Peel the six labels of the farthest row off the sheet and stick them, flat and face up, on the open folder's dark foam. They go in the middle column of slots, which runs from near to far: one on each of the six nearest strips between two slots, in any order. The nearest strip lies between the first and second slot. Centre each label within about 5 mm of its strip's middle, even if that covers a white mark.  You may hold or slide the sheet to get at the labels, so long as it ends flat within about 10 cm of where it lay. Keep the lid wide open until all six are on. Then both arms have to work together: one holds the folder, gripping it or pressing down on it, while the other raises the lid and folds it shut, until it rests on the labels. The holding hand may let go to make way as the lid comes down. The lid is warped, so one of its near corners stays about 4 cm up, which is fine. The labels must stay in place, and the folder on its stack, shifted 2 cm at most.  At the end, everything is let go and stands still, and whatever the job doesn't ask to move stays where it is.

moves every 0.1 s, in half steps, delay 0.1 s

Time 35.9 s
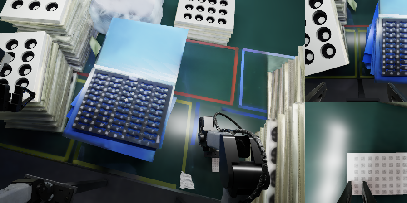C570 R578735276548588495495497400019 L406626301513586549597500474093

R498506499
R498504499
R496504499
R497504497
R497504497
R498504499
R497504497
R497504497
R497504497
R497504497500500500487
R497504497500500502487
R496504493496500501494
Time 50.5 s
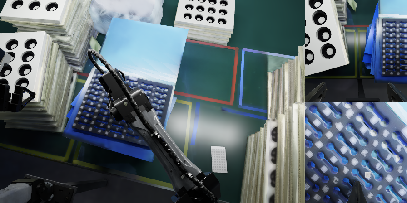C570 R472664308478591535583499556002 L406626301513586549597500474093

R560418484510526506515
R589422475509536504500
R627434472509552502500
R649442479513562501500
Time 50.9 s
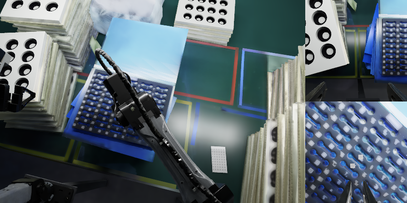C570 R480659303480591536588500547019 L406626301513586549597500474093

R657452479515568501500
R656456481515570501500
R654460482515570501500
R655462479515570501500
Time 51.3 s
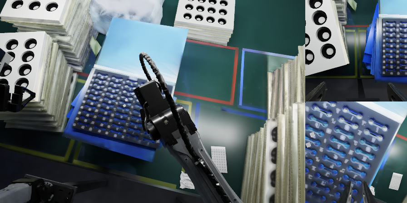C570 R505656297495591540599498517019 L406626301513586549597500474093

R658468474514570499500
R657468471514570497500
R657472471514570497500
R657480469511570495500
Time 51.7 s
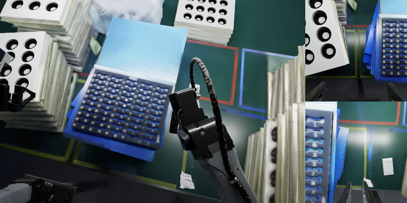C570 R530655291509591541598498482019 L406626301513586549597500474093

R654506465509568494500
R648526465507568494500
R628558469507566494500
R612576479511566493500
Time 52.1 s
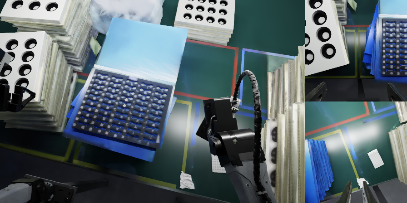C570 R555660284524591534586497448019 L406626301513586549597500474093

R588594491513566493500
R575600503517566492500
R565608513516568490500
R561620516516570490500
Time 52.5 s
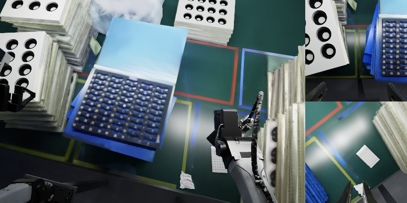C570 R568680277534591522565494424019 L406626301513586549597500474093

R559624515516572488500
R557622515516572488500
R552624518516572488500
R545628518515572486500
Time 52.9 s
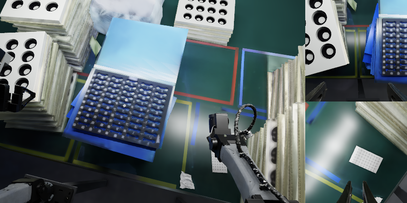C570 R574704275541591508536492407019 L406626301513586549597500474093

R537612516513566487500
R531592517513558487500
R527558528515542486500
R526542531515530486500
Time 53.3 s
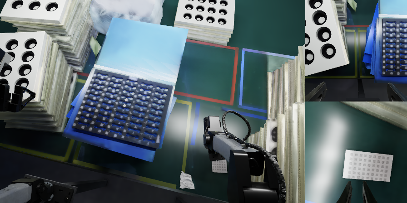C570 R577725273543590495507491401019 L406626301513586549597500474093

R524526521511518487500
R522518515505510488500
R522508513504506489500
R521504509502504489500
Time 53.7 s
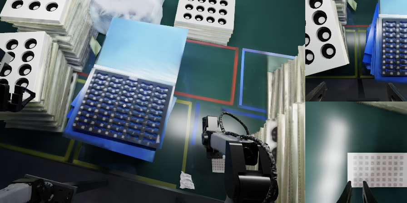C570 R577731275543590496498496400019 L406626301513586549597500474093

R520500507500504490500
R520496506498502490500
R519496504497502488500
R519496504497502488500
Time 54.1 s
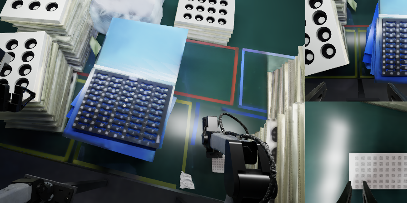C570 R578731275543590497497498400019 L406626301513586549597500474093

R519496504497502488500
R515494503496502491500
R510494500497500495500
R505496497
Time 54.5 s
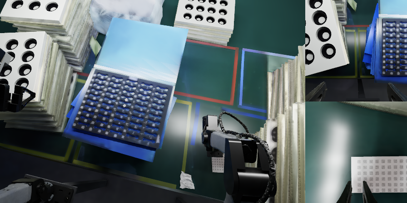C570 R579731277547588497496498400019 L406626301513586549597500474093

R502500491
R501500494
R499500494
R499500496
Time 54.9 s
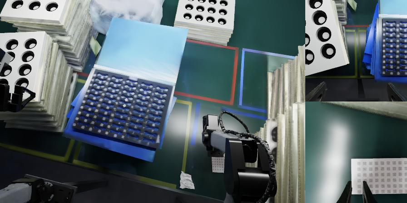C570 R580731276548588496496497400019 L406626301513586549597500474093

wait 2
R497506497
R497512495
R496518493
R495522495500496500500
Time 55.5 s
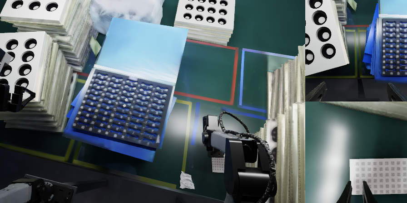C570 R580731275548588495496497400019 L406626301513586549597500474093

R495520497
R495516503
R496510507
R498508507
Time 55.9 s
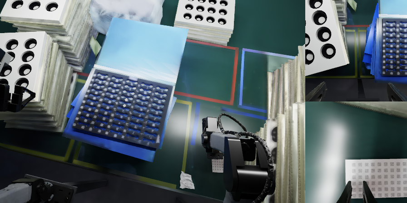C570 R580733274548588494496496400019 L406626301513586549597500474093

R498506507
R497504505
R495504505
R495504505
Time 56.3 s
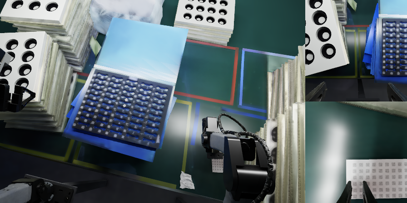C570 R580734274548588495497496400019 L406626301513586549597500474093

R497506503
R499508502
R499508502
R498508500
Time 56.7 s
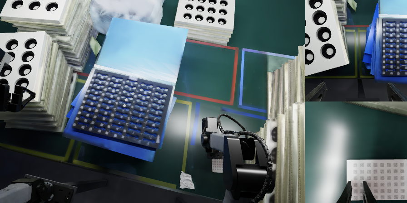C570 R580735275548588495497497400019 L406626301513586549597500474093

R498506500
R496506499
R496504499
R498504499
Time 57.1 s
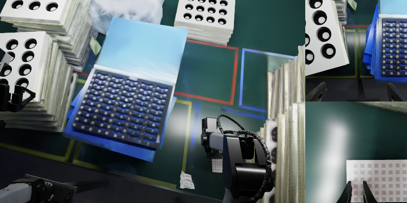C570 R580735275548588496497497400019 L406626301513586549597500474093

R498504499
R496504499
R495504497
R495504497
R496504499
R496504499
R498504499
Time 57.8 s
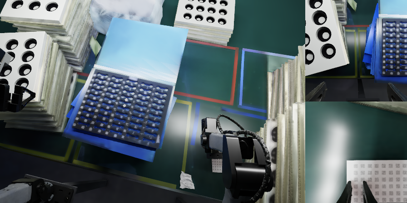C570 R580735275549587496497497400019 L406626301513586549597500474093

R497502497
R496502499
R498502499
R498502499
R498502499
R498502499
R498502499
R498502499
R498502499
R498502499
R498502499
R498502499
R498502499
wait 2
R498502499500500502487
R500502498500500502487
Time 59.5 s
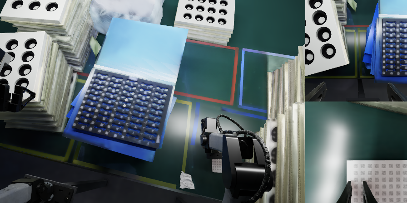C570 R580735275549587497497498400016 L406626301513586549597500474093

R499502494498500500493
R498502492
R498502492
R500500492
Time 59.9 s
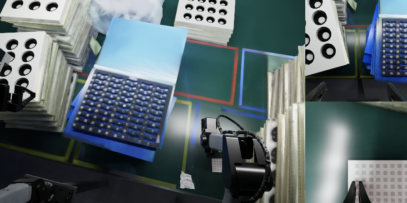C570 R580736276549587497497498400007 L406626301513586549597500474093

R499492496
R500484500
R500448500
R498414500496498501500
R495368503498478500500
R499330513503458497500
R493314514505440495500
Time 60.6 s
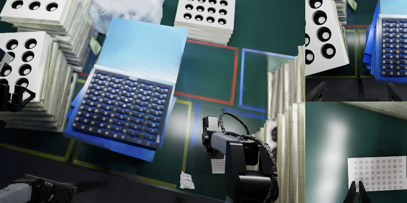C570 R578727274545589496501495400007 L406626301513586549597500474093

R489316513502432491500
R480326509500428490500
R476334502496428491500
R472334503496428491500
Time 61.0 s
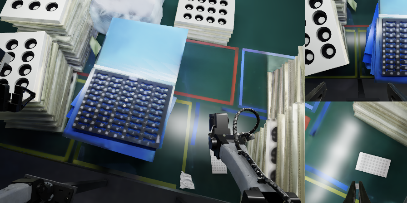C570 R575701278543589514532500405007 L406626301513586549597500474093

R469330509498428490500
R463324517502426491500
R457324517504426491500
R440332514502428491500
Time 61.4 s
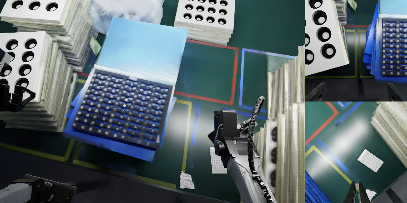C570 R568678280535590527563499422007 L406626301513586549597500474093

R425342514502428493500
R403364517502428493500
R391384516504430493500
R377416519504432493500
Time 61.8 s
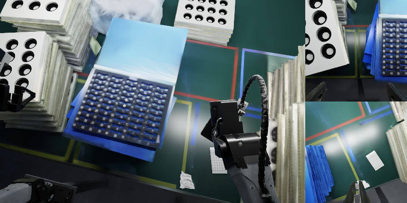C570 R554658285522590538587499450007 L406626301513586549597500474093

R371442527505434495500
R368464534505436495500
R365468538509436496500
R362464543512436499500
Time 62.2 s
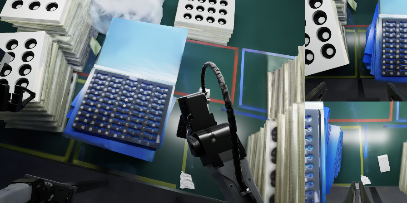C570 R530654289508591540599498485007 L406626301513586549597500474093

R359460546515436503500
R356456551517436504500
R353456549517436504500
R352458550517434504500
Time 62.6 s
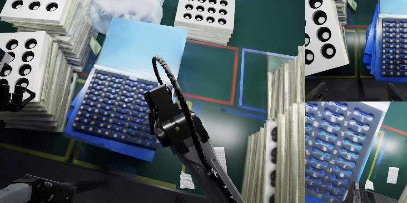C570 R506654294494592539598499519007 L406626301513586549597500474093

R353462548515434505500
R373472539515446505500
R392480532513456503500
R423486521513474503500
